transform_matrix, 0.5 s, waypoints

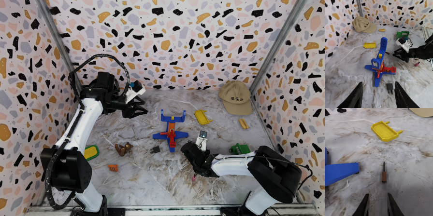R 309 -135 51, 83 -16 -54, -22 -97 -6, 25. L 358 129 295, 22 -85 -48, -96 -26 3, 47. Camera -139 70 867, 65 -3 -76, -2 -100 3
right matrix: 0.516 -0.224 0.827 0.309 -0.174 -0.972 -0.155 -0.135 0.839 -0.064 -0.541 0.051; gripper: 0.025
left matrix: 0.150 -0.964 0.218 0.358 -0.454 -0.263 -0.852 0.129 0.878 0.029 -0.477 0.295; gripper: 0.047

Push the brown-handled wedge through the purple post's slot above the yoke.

right matrix: 0.481 -0.262 0.837 0.305 -0.133 -0.965 -0.225 -0.143 0.866 -0.003 -0.499 0.035
left matrix: 0.151 -0.965 0.216 0.358 -0.453 -0.262 -0.852 0.128 0.879 0.031 -0.477 0.295; gripper: 0.048
